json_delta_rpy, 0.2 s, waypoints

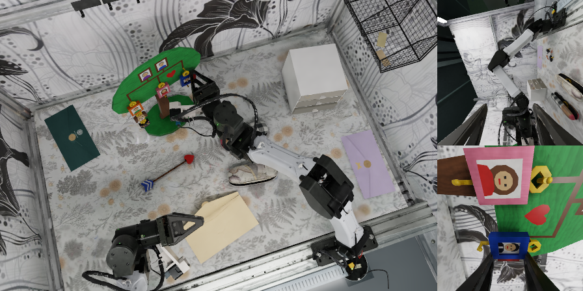R 567 -5 249, 98 21 0, 1 -3 100, 45. L 184 100 278, -8 -100 2, 15 -3 -99, 70. Camera 116 69 1112, 27 -9 -96, -31 -95 0

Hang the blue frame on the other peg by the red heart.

{"right": {"position": {"x": 1.7, "y": -1.8, "z": 1.9}, "rotation": {"roll": -0.1, "pitch": -0.5, "yaw": 1.2}, "grip": 0.00}, "left": {"position": {"x": 0.1, "y": -0.1, "z": 0.0}, "rotation": {"roll": 0.0, "pitch": 0.1, "yaw": 0.0}, "grip": 0.77}}
